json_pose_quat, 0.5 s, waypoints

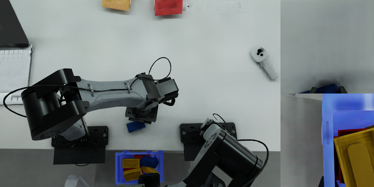R -161 16 256, 26 37 -89, 96 -4 27, 7. L 57 12 329, -16 5 -99, -21 -98 -2, 29. Camera -82 17 1105, 29 -1 -96, -3 -100 0
{"right": {"position": [-0.161, 0.016, 0.256], "rotation": [0.037, -0.684, -0.692, -0.229], "gripper": 0.007}, "left": {"position": [0.057, 0.012, 0.329], "rotation": [0.019, -0.991, 0.103, 0.080], "gripper": 0.029}}

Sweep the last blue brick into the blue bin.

{"right": {"position": [-0.161, 0.017, 0.256], "rotation": [0.037, -0.684, -0.691, -0.229], "gripper": 0.000}, "left": {"position": [0.034, 0.019, 0.329], "rotation": [0.015, -0.991, 0.097, 0.087], "gripper": 0.030}}
